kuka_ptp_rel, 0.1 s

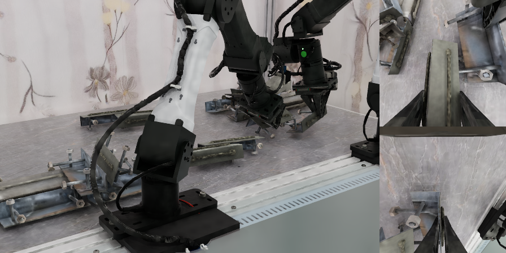R joints 13 89 50 -60 7 83, 204 -289 53, -14 -16 -98, -93 -31 18, 9. L joints -61 121 77 -7 5 20, 255 -154 43, 25 -58 -78, -97 -20 -17, 56. Camera -628 649 401, 80 -51 -30, -54 -84 0

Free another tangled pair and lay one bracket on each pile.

R: PTP_REL {A1 0.09, A2 -0.63, A3 0.56, A4 -1.18, A5 0.06, A6 0.19}
R: GRIP(0.0)
L: PTP_REL {A1 -0.16, A2 -0.49, A3 0.55, A4 -0.98, A5 -0.26, A6 -0.07}
L: GRIP(15.4)
